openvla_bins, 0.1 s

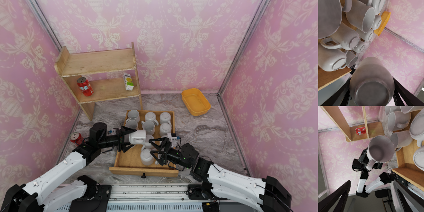R -33 198 683, -91 -25 33, 2 77 64, 93. L -134 166 754, 86 -5 50, 10 -96 -27, 75. Camera 890, -1 -63 -77

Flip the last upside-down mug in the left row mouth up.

127 127 129 127 128 128 255 129 130 129 126 131 128 168
